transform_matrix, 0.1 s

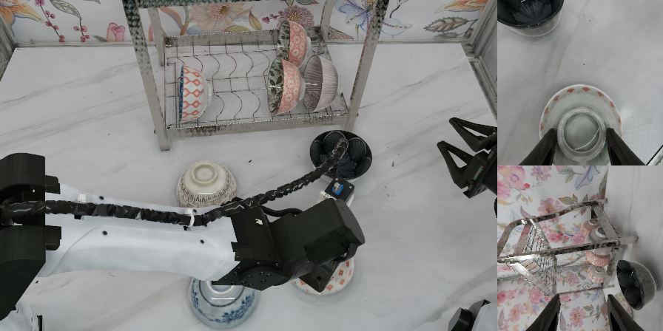R 319 -333 166, 86 50 -11, -16 7 -98, 46. L 165 -116 85, 45 -43 -78, -65 -76 5, 51. Camera -123 -3 708, 58 -1 -81, -1 -100 0
right matrix: 0.481 -0.161 0.862 0.319 -0.865 0.071 0.496 -0.333 -0.141 -0.984 -0.105 0.166; gripper: 0.046
left matrix: 0.618 -0.647 0.446 0.165 -0.484 -0.760 -0.433 -0.116 0.620 0.052 -0.783 0.085; gripper: 0.051

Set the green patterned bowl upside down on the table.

left matrix: 0.617 -0.634 0.466 0.166 -0.515 -0.773 -0.371 -0.105 0.596 -0.011 -0.803 0.069; gripper: 0.010
